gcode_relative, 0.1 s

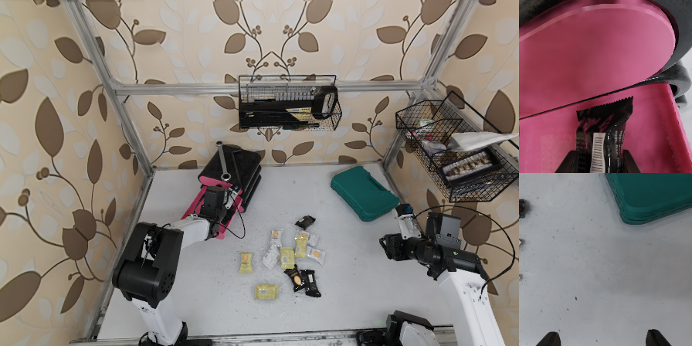R 235 -339 180, 64 5 -76, 8 -100 0, 55. L 453 188 106, 78 -13 -61, -47 -77 -44, 24. Camera -127 76 870, 69 -2 -72, -4 -100 0

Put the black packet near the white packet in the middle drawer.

T1 G91 G1 X0.0 Y0.0 Z0.0 A0.0 B0.0 C0.0 S55.4
T2 G91 G1 X0.2 Y-0.2 Z0.8 A0.0 B0.0 C0.0 S22.8
